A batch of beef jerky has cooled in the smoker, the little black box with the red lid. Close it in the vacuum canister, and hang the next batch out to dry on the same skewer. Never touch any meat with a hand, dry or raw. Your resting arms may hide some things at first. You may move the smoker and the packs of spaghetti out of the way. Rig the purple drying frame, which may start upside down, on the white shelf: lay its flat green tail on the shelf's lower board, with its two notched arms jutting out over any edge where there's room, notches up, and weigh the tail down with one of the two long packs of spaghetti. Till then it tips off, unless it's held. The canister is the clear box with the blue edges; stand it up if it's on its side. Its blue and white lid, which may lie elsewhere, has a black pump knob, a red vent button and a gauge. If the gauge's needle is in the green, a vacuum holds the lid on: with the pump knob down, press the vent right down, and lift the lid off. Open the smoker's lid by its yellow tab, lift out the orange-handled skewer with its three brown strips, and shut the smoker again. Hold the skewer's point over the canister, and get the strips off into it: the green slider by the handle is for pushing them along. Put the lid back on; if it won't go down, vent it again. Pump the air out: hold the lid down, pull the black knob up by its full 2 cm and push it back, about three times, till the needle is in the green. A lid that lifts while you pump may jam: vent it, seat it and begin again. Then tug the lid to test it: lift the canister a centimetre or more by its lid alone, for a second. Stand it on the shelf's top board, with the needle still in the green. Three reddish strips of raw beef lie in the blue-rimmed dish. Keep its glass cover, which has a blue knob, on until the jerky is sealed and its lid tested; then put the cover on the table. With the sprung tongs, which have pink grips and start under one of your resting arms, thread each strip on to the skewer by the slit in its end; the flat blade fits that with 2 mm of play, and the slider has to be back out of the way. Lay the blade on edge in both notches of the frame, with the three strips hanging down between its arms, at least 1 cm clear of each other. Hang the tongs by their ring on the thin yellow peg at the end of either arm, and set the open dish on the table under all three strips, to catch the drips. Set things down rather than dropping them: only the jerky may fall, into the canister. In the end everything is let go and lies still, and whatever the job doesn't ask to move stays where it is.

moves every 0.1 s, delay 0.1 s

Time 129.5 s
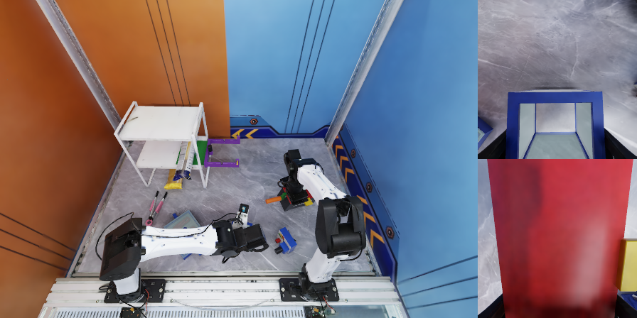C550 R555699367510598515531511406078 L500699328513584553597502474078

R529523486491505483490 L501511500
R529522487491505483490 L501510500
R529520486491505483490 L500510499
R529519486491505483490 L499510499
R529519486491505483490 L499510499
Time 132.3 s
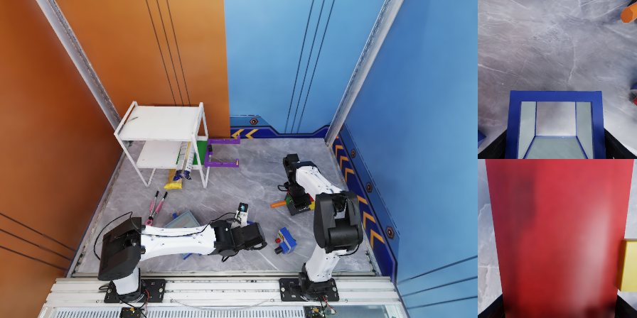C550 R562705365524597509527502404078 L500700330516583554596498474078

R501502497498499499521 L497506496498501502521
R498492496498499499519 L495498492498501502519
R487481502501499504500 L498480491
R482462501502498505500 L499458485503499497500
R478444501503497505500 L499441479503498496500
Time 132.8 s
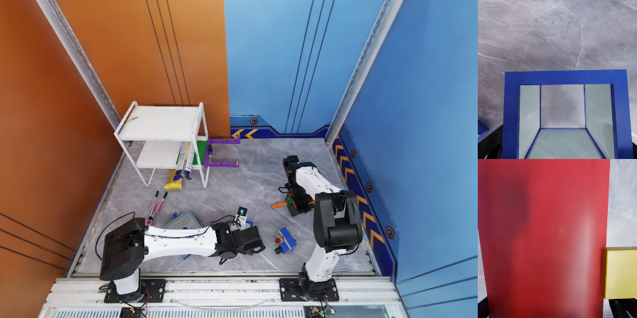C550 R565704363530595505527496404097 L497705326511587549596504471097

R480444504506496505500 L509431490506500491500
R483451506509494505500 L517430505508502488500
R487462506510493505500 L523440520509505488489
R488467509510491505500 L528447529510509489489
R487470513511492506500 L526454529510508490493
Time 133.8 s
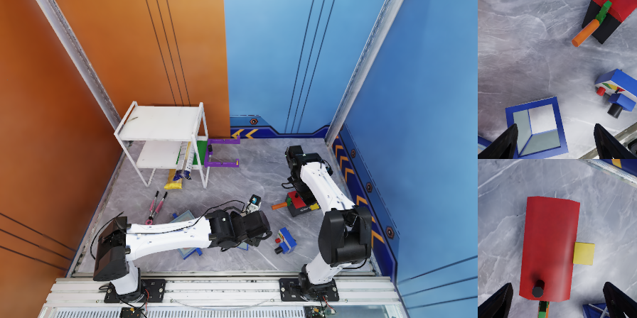C550 R566684361536592514542498409090 L509684330530581550587498451075

R492462520519483503500 L540462530512515484495
R493464519519481502495 L540465530513516483490
R494466518519479501495 L541466531514518482490
R495466517521476500492 L542472534516521480485
R496463517524474500495 L539480535516522480490
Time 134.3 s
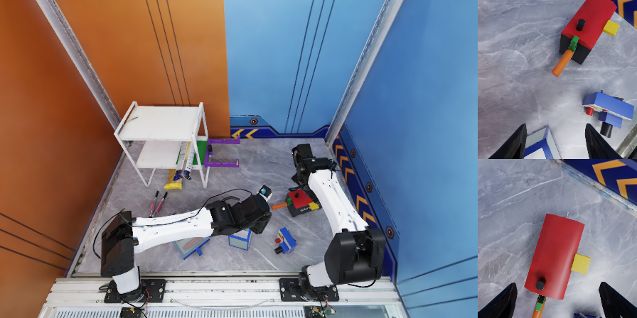C550 R569676361537587531558504419081 L520681340549573547574494433057

R494464518526472500493 L536489532516523480491
R492466520527471500495 L536489529517524479500
R489470520527469500492 L533489526518524478500
R488471521528468500495 L531489525518523477500
R486472520528467499493 L527485521517520478500
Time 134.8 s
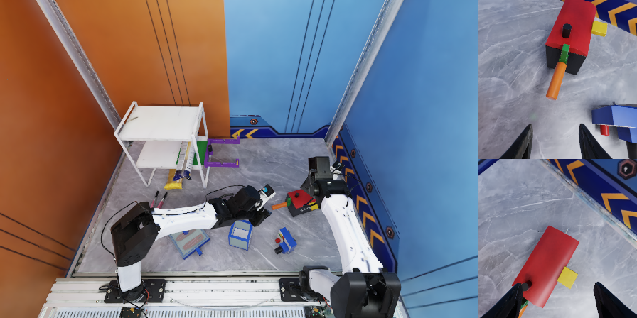C550 R575673357534579551576509436070 L526693349568564536553493415046

R485472520529467499495 L524481519516517479500
R484473519530466498493 L521474515515513480500
R484473517531465497500 L519471513514511481500
R483475515532464496500 L515474512513508484500
R482475514533463494500 L512479512511506487500
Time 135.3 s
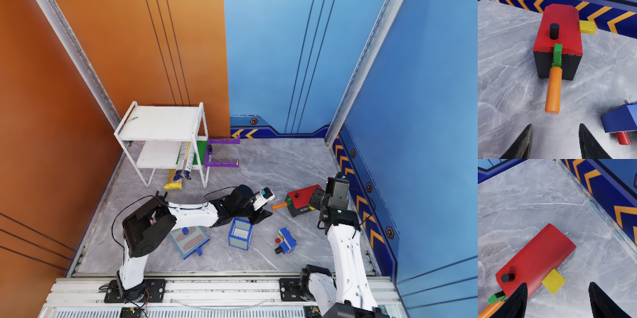C550 R580679352523571567589512456061 L530699352581553527535494406046

R481477512534462493500 L510481513510504488500
R481477511534462492500 L507487513509503490500
R480478509534461490500 L505491513508502492500
R479478507534461489500 L503496513508501494500
R479479505534462488500 L501498513507501496500
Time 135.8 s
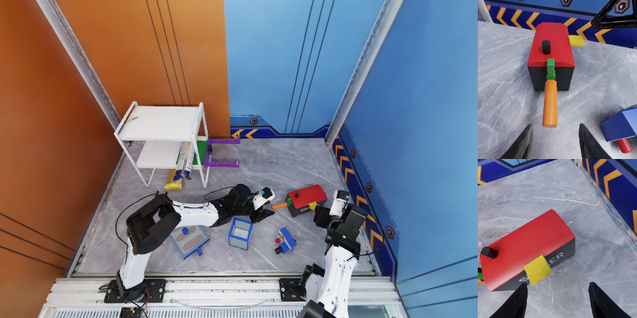C550 R583691346507559580596516479061 L532697353587543522527496404046

R479477505533464487500 L499500512506500497500
R479472508530467487500 L498501512505499498500
R480470508528470487500 L497502512504498499500
R482470508526473488500 L496503512504497500500
R484472506525476489500 L496503513504497500500
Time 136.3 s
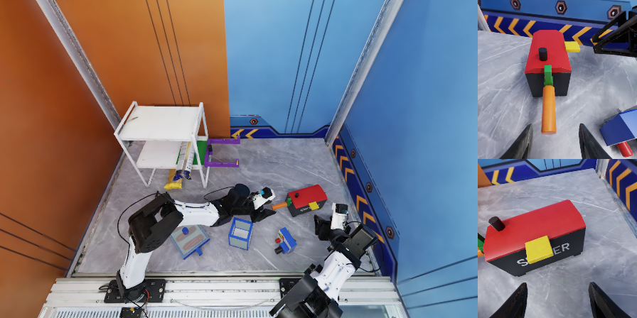C550 R582698343492546588599514501061 L533697353590539520523497403046

R485472506523478490500 L496503512504497501500
R486471506522480490500 L497502509503497500500
R487471506521481490500 L502494504502498498500
R488473505520482491500 L506480503503499495500
R488474504519483492500 L507477503503499494500
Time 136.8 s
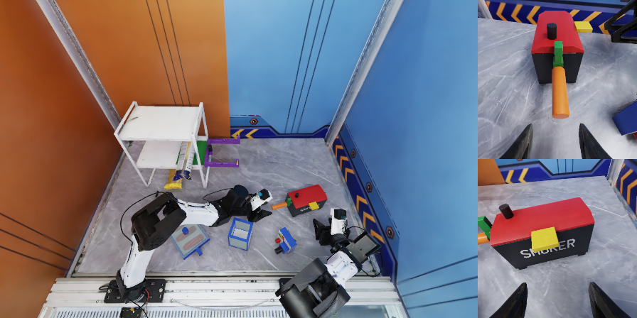C550 R581700341485541590599510512061 L530704355587544523526499403046

R489474505519484493500 L507478502503500494500
R488472506518485494500 L507478502503500494500
R488471507517486495500 L506479503502500495500
R489470508517488495500 L505481503502500496500
R490470507516489497500 L504484502501500497500
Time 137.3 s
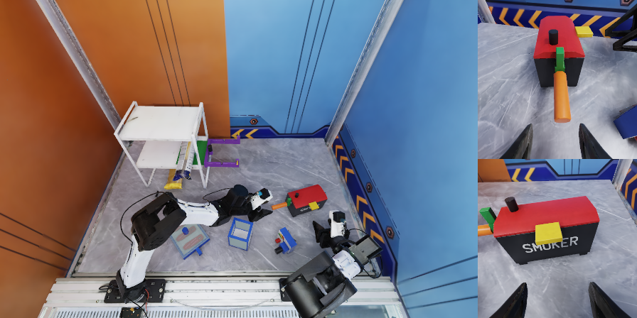C550 R581702340482539590598506517061 L531702356588542524526500404046

R490470507516489497500 L502488500
R491469508516489497500 L500492500
R491471507515489497500 L500496500
R492474506513491498500
R492478505510492499500 L500502499
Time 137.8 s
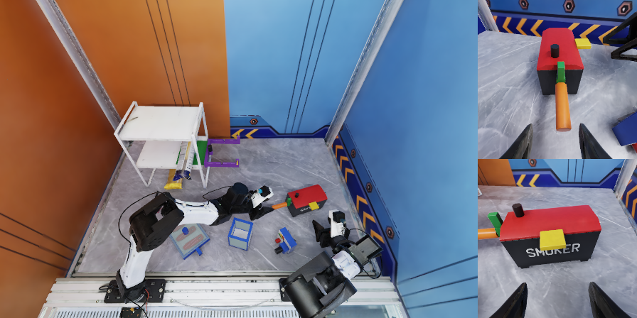C550 R580699341480534592598503521061 L532698357589539525527500404046

R494482504508494500500 L500502499
R494488503505495501500 L500502499
R495494501503496502500 L499502499
R496498500501498503500 L499502500
R498500500 L500502500
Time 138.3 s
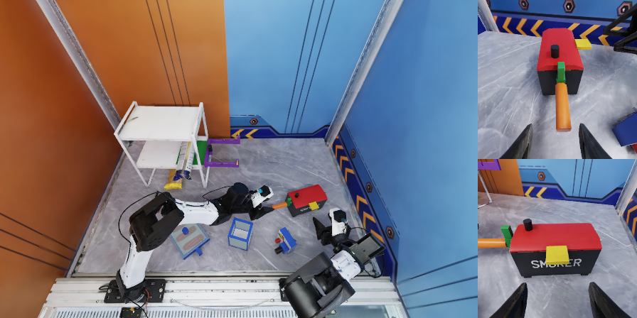C550 R579694342475526593597499526061 L532698357589539525527500404046

R499502499 L500502499
R499503499 L500502499
R500503499 L499503499
R500503499 L499503499
R500502499 L499503499
L499503499
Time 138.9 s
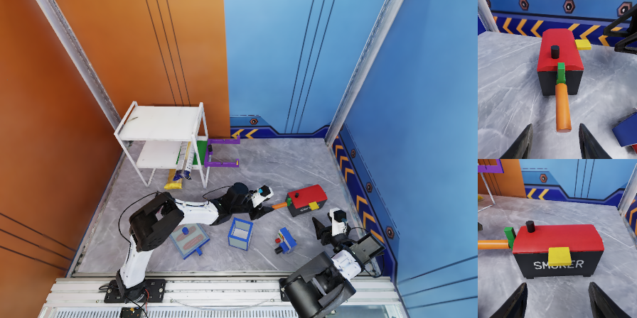C550 R578694342474526593596501527061 L532698357589539525527500404046

L499502499
L500502499
L500502499
hold
hold
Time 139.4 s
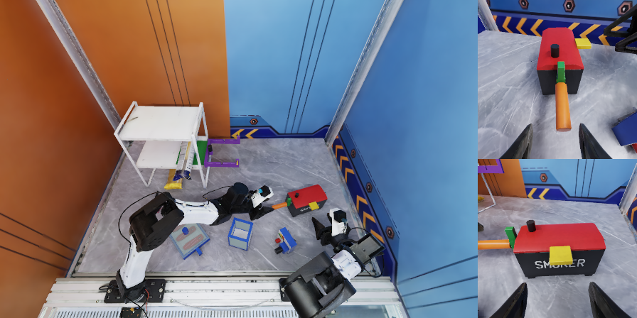C550 R578694342474526593596502527061 L532698357589539525527500404046

R500501506 L506504499500499500500
R499503511500499499500 L513506499500498500500
R498506519 L521510501
R498510521500500500500 L526515503500497500500
R499511520 L523525505499496502500
R503507513500503499500 L513528506498496503500
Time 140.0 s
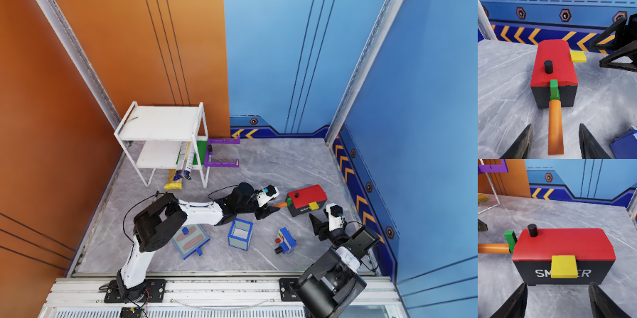C550 R576695347469526591595502532061 L539695356590536524526501403046

R504504512501504498500 L507524507498496503500
R502504511501504498500 L506519507499497502500
R500506511 L506517507499497502500
R500507510500503500500 L506519506499497502500
R500506508500503500500 L505521504499497503500
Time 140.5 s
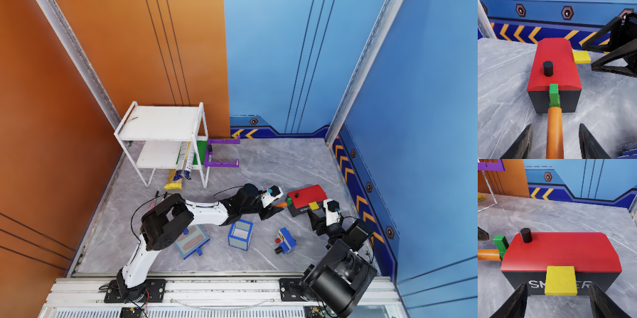C550 R576696352469526591595501532061 L542697357590536526527501404046

R500506507500503500500 L503521503499498503500
R499505507500503499500 L502520502499498503500
R500505506500503499500 L501520503498498503500
R500505504500503499500 L501520503498498503500
R501504501500503500500 L501519503499498503500
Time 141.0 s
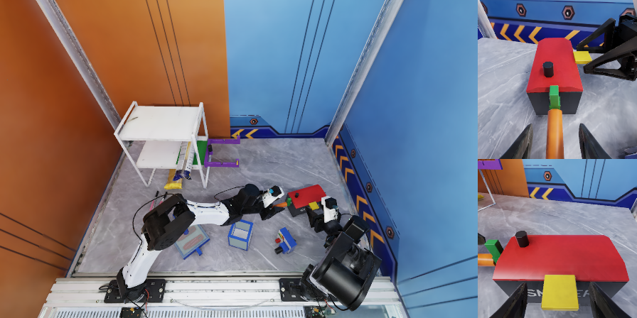C550 R575697355469526591595501532061 L543698358590536526528501404046

R501503500500503500500 L500518502499498503500
R500504499 L499511501
R500504499 L500503500
R499504499
R499503499
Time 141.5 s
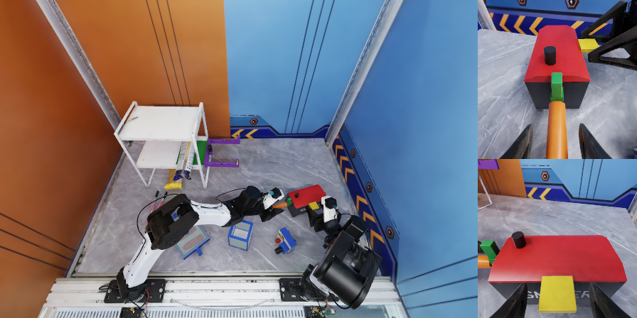C550 R575698356471526592595501530061 L543703358588539527530500404046

hold
hold
hold
hold
hold
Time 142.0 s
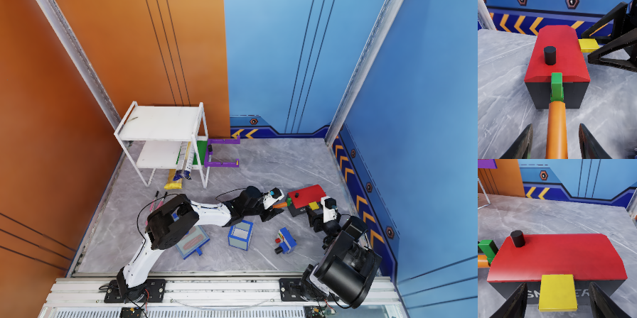C550 R575698356472526592596501529061 L543703358588539528530500405046

R500501500500500500460 L500499500500501500460
R500501500500500500460 L500499500500500500460
R499493501500500500460 L500499500500500500475
R500486502500500500470 L500499500500500500484
R499477505496500499469 L500499500500501500484
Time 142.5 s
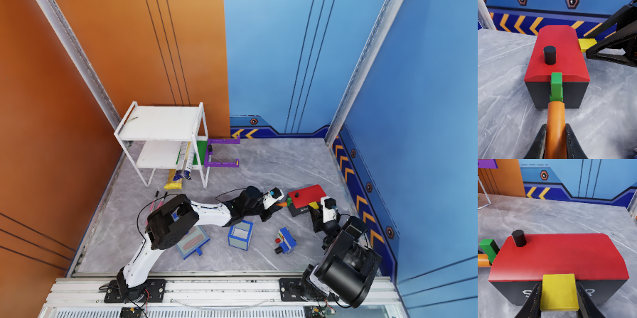C550 R575698356472527592596501529032 L543703358588539528530500405017

R498468509493499498469 L500499500500501500484
R498466512491499497490
R498465513491498497490
R499466512492498497490
R499466512492499497490 L502499497
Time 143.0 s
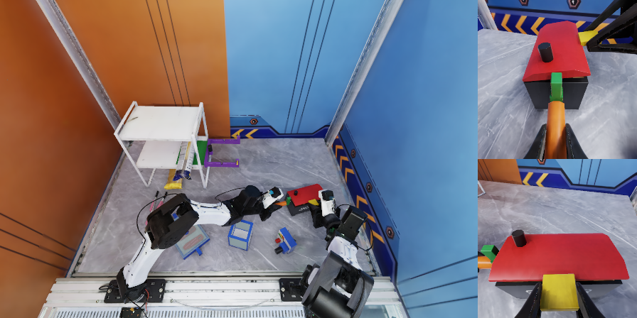C550 R574695357474542587596501528032 L542703359588539528530501405017

R499467511492499497490 L502499496
R499468511492499497490 L502499496
R499469511492500497490 L502499495
R499470512493500497490 L502499495
R499471513493500497490 L502499496
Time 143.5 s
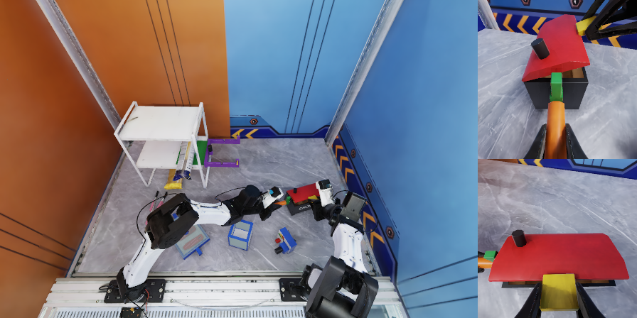C550 R574691359476559577596501529032 L542703360587539529531501405017

R498471515493500497490 L502499496
R498472516493500498490 L502499496
R498473516493500498490 L502499496
R498474516493500498490 L502500495
R497475516493500498490 L502500495
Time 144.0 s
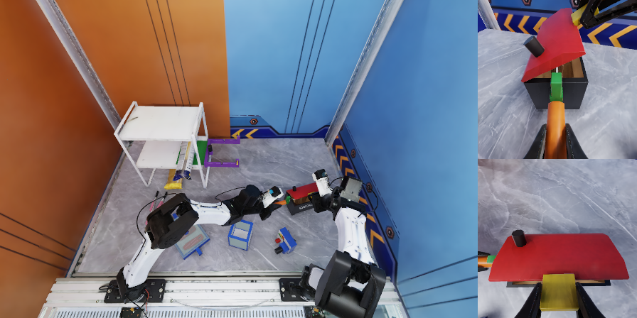C550 R573687362480573565596500529032 L542703360587539529532501405017

R497476516493501498490 L502500495
R497477517493501498490 L502500495
R497478518493501498490 L502500495
R496479518493501498490 L502500495
R496481519493501498490 L501500495
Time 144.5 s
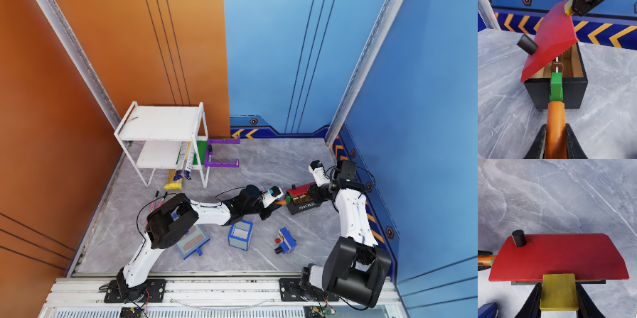C550 R572684364484585551595500530032 L542703360587539529532501405017

R496482519493502498490 L501500496
R496483520493502498490 L501500496
R496484520494502498490 L501500496
R497486518497502499490 L501500496
R497487518498502499490 L501500496
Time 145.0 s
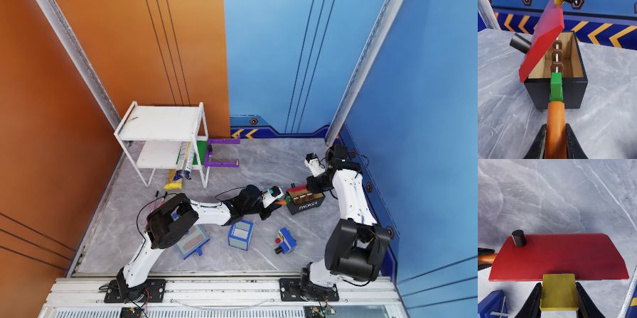C550 R571681367489593535595500530032 L542703360587539529532501405017

R496488519497502499490 L501500496
R496488519498501500490 L501500497
R496489520499501500490 L501499498
R496490519501501500490 L501500498
R497491518 L501500498
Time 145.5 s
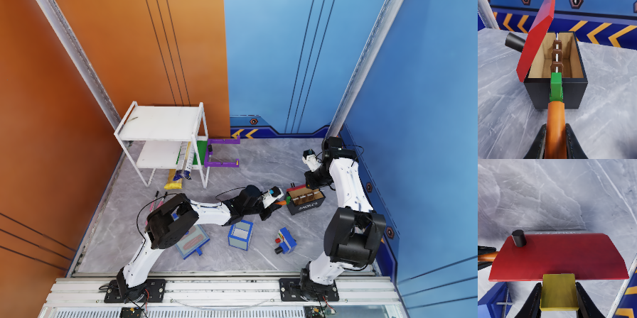C550 R571680369492597525595500530032 L542703360587540529531500405017

R497491517504501502490 L501500498
R497492516505501502490
R497492516506501502490
R498492516506501502490 L501500498
R498492516506501502490
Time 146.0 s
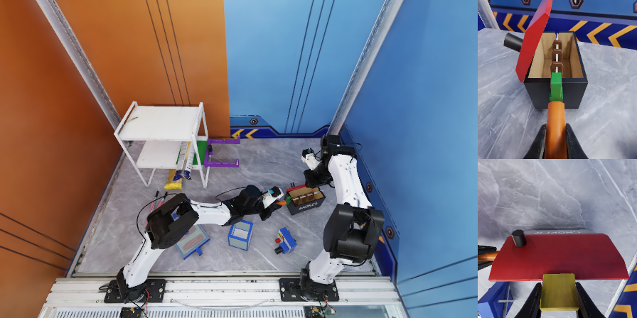C550 R571680369493597522595500530032 L542703360587540529531500405018

R498492515506501502490
R498492515507501502490
R498493514507501502490
R498493514507501502490
R498493514507501502490
R498493514507501502490
R498493514507501502490
R498493514507501502490
R498493514507501502490
R498493514507501502490
R498493514507501502490
R498493514507501502490
R498493514507501502490 L500495499
R498493514507501502490 L500490499
R498493514507501502490 L500480498
R498493514507501502490 L500471497
R498493514507501502490 L501457494
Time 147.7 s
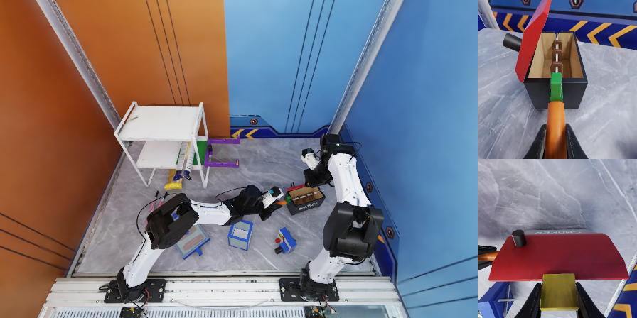C550 R571680369493598521595500530032 L542703360587540529531500405017

R498493514507501502490 L501445491
R498493514507501502490 L505437484
R498493514507501502490 L509431478502500496490
R498493514507501502490 L508433466503501494490
R498494512507498501490 L505439456504501494490
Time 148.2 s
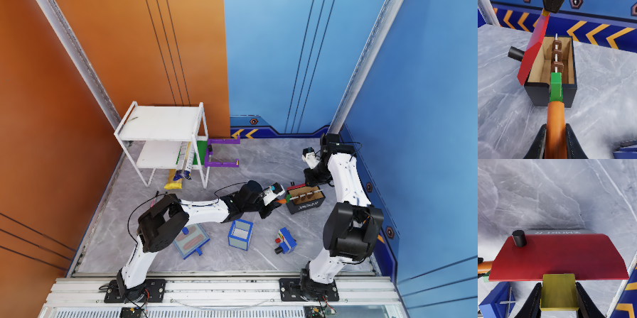C550 R571680371493597522596500527032 L542694356585544527531499405017

R498494506505496501490 L497456473503497496490
R497493503504496500490 L477477489501494500490
R498494492500497499490 L456489524501484504490
R500497484495497498490 L451492549502477505490
R500498480494498498490 L449480551504476503490
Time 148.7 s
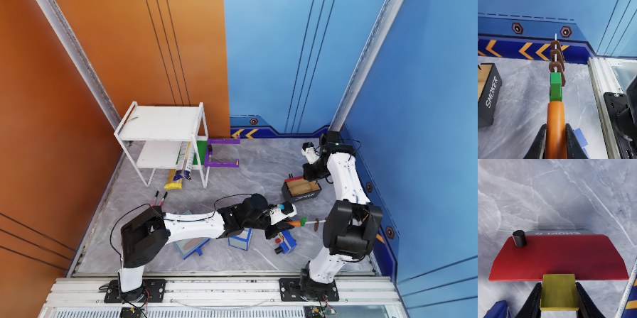C550 R570679378491594532596500527032 L544681328592539505508495400017

R501498481494499498490 L449473544506477501490
R501498481494499498490 L447477539505478502490
R501498482494500498490 L445478539505478502490
R501499484495500499490 L444480540505478503490
R502500488495501499490 L447486541505478504490
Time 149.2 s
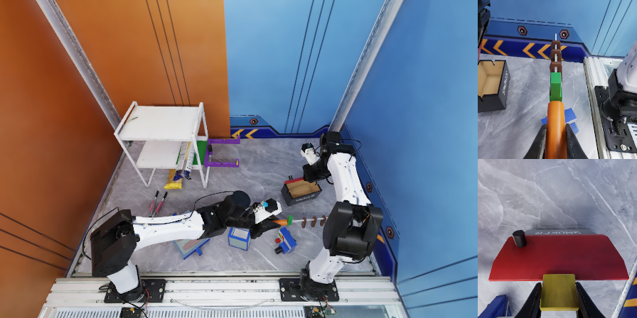C550 R569678376491595530595500530032 L531672325592538506508495400017

R502501492497502499490 L447487539505479505490
R502502496 L446488537505479505490
R502502499 L450493538504479505490
R502503499501502500490 L448494537504479505490
R502503498503501501490 L446495536504479506490
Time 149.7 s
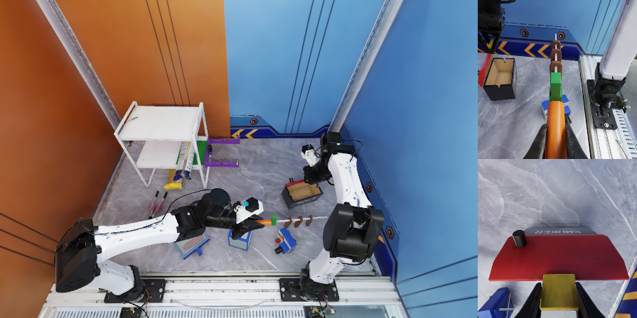C550 R569678373491596528595500530032 L517664322592538505507495400017

R502503498503501501490 L447498535504479507490
R501504497506500502490 L445497534504479507490
R503505498509500503490 L444498532504480507490
R503506499511500504490 L441502531503480508490
R502507501512499504490 L440505530503480508490
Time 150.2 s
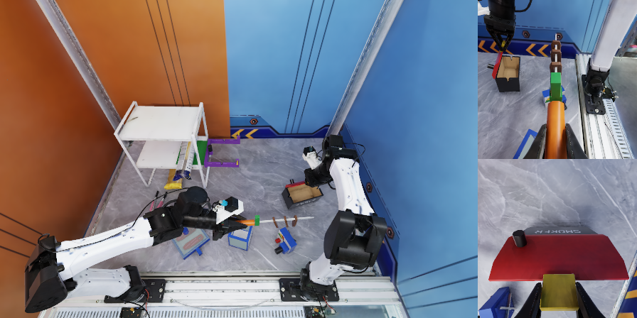C550 R570677370491594532596500529032 L502658319593537505507496400017

R501508503512498504490 L440507529503481509490
R501509505512497504490 L441511528502482510490
R501509506513497504490 L441515528502482510490
R501509506514497504490 L440519526502483511490
R501509507513497504490 L446522526501483511490
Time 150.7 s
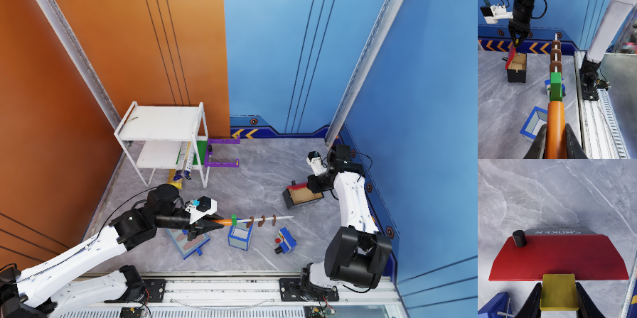C550 R571678366488590542596500527032 L485654318593537506507498400017

R501509506514496504490 L447526525501484511490
R501509507515496504490 L446532524500485512490
R500508508513496504490 L452533524500485512490
R501508507514496504490 L454537524500487512490
R501508507515496504490 L454542523499488512490
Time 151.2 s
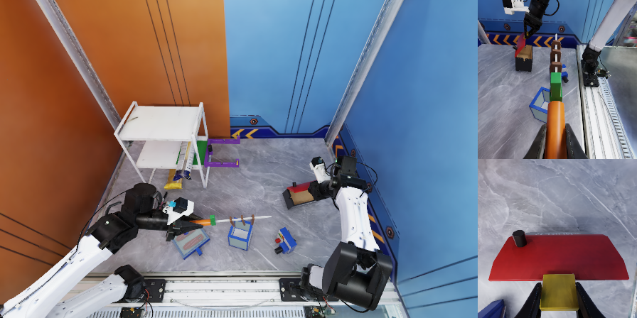C550 R572679364485584553596500527032 L470657318592538507508499400017

R501508508514497504490 L460541523499487512490
R501507507514497504490 L463544522499488513490
R501508507516497505490 L467546521499490513490
R501509506518496505490 L469544521498489513490
R502509505519496506490 L472542521497488513490
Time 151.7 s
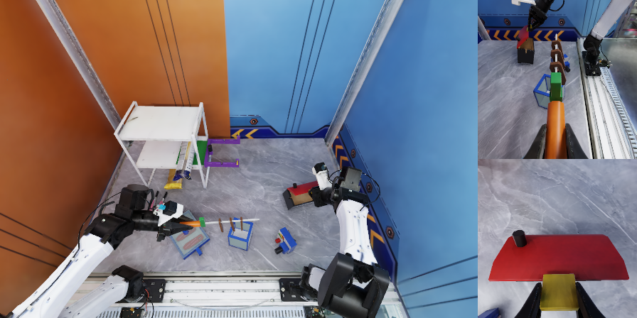C550 R572681361482575563596500527032 L461664321592539507507501400017

R502509505519496506490 L478533516498489512490
R502508505519497506490 L480527515497488512490
R501508505519497505490 L481525515496487512490
R501508504519497505490 L481525516495486512490
R502508504519497506490 L481525517495486512490
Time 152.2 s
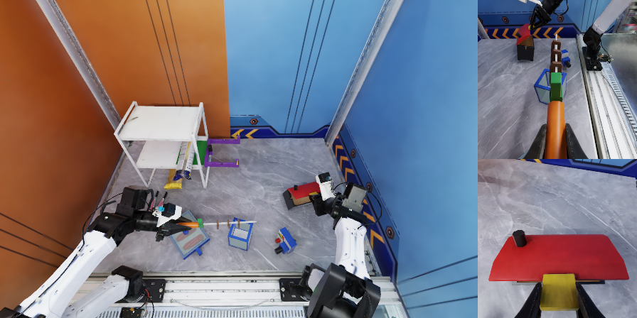C550 R573685359478562576596500528032 L459667322592539505505503400017

R502507504519497506490 L481525517495485513490
R502507503519498506490 L483524515495487512490
R502507502520498506490 L487521512497489512490
R503509500520498506490 L489518511499491511490
R503511499519498506490 L492514510500493509490
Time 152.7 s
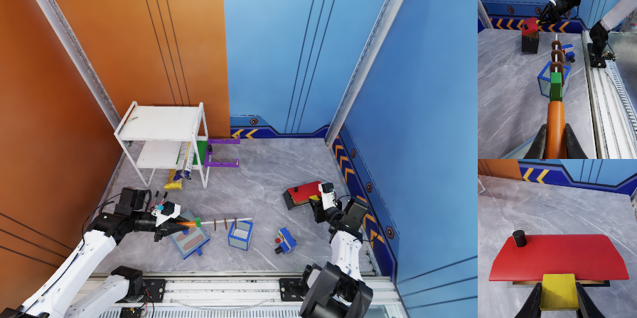C550 R574689358474545585596500529032 L456671323590542509511499401017

R503514499516498505490 L493510509501494507490
R502516499512499504490 L495507508501495505490
R502516498509499503490 L497505505501497504490
R501516497507500502490 L498502503
R501517496505500502490 L500500502
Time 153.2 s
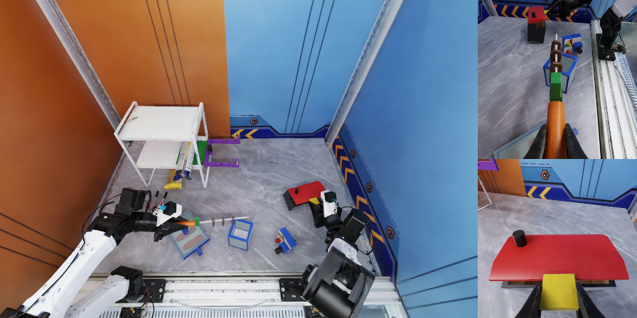C550 R575693357471530591595500530032 L454674325586549514516499401017

R501517494503501501490
R500518494503501501490 L501498500
R500520493503501502490 L501497500
R499520494504500502490 L501497500
R499517493 L501497500
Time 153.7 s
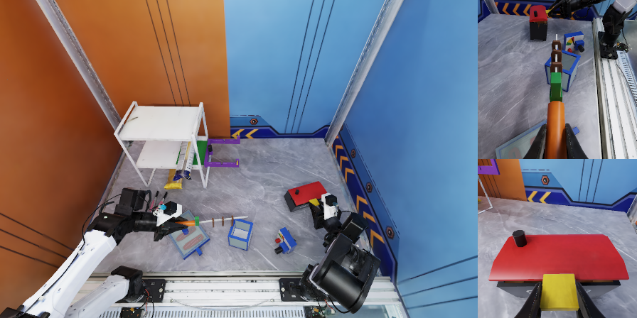C550 R575695357471525592595500530032 L454674326586550515517500401017

R497512493 L501497500
R496507493 L501497500
R496506494 L501497500
R495506494 L501497500
R495506494 L501497500
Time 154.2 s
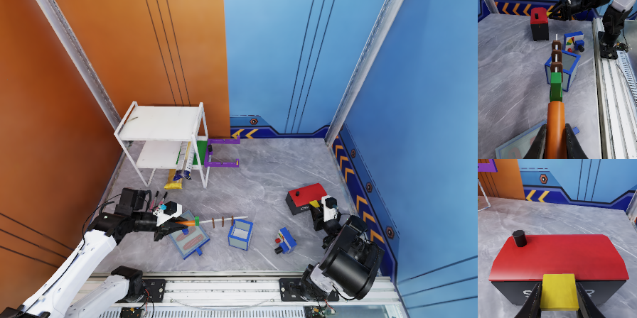C550 R576698357472524593596500529032 L454674326586550515517500401017

R495505495 L501497500
R496504496 L501497500
R496503497 L501497500
R496503498 L501497500
R496503498 L500498500
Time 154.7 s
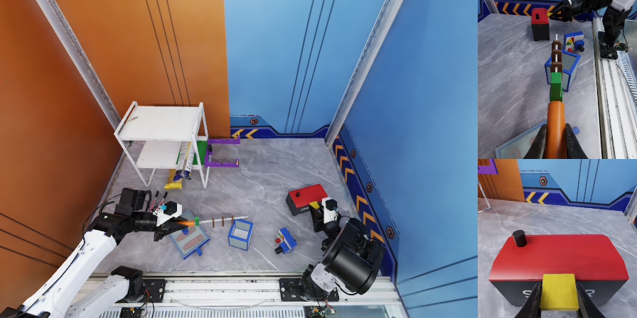C550 R576698356472522594596500529032 L454674326586550515517500401017

R496503498 L500498501
R496503499
R496503499
R497503499
R498503499
R498503499
R499503499
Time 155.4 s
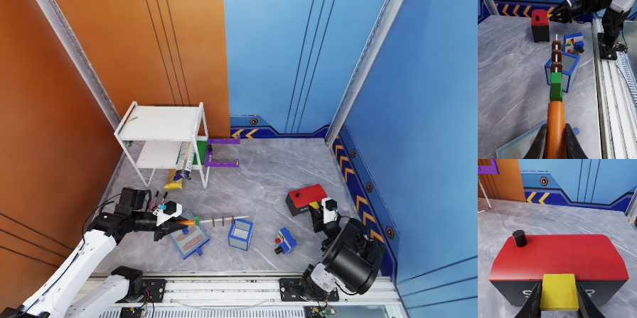C550 R576698356471521593596500529032 L454674326586549514517500401017

R499503499
R499503499
R500503499
R500503499
R500503499
R500503499
R500503500
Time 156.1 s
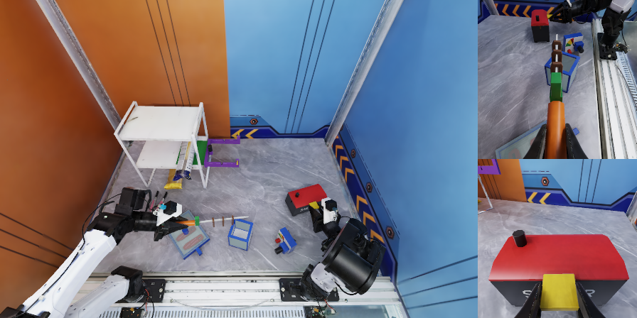C550 R575698356471521593595500530032 L454674326586549514517500401017

R500503500
R500503500
R500503500498501500529 L498495498
R500503500498501500529 L496491496
R503500491498501500526 L491487492
R509492485 L487487487499499500490
R513483475501501497500 L484500481
R512481467500499497500 L483513477
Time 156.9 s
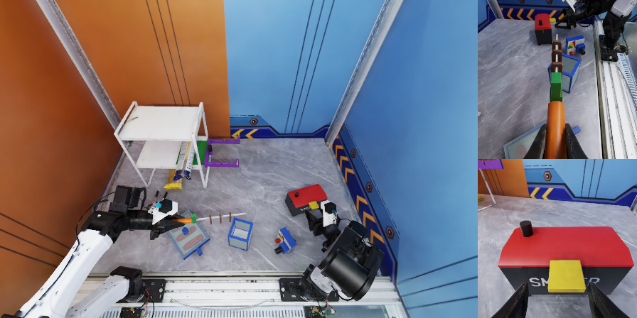C550 R575699352470524592595501530059 L452670326586548517519502402017

R503484475498496497500 L487521478496501500490
R495486485497493497500 L491526480495502500490
R488490492495492498500 L497521483495502500490
R491489494495493496500 L499513487495502501490
R494484496496493493506 L500508489496501501490
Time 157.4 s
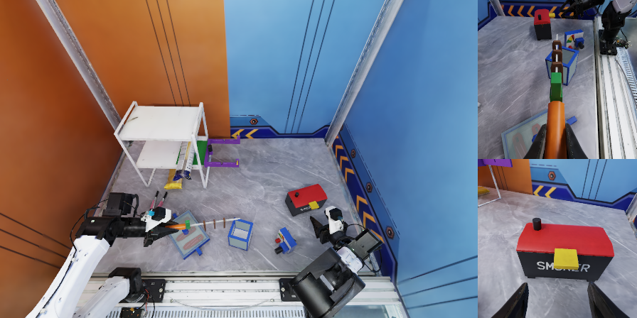C550 R576695344468527591594495535059 L447673322585549519519504402017

R495482496496493491506 L500506490495501501490
R493481495495492489506 L500506491495500502490
R491481494494491487500 L500505492495500502490
R489481492492490484506 L500504494495500503490
R488482490490489482500 L500503494495500503490
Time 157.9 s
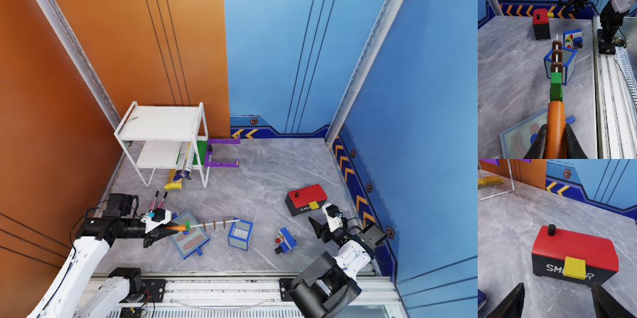C550 R573689343461534585587485546068 L447673321585549518519503402017

R487483489489488480506 L499502495495499504490
R486485487488487479500 L499502495495499505490
R486488486488487478506 L500495496494498511490
R487489485487487478500 L501489496493498516490
R488491485487488478506 L501487497493497517490
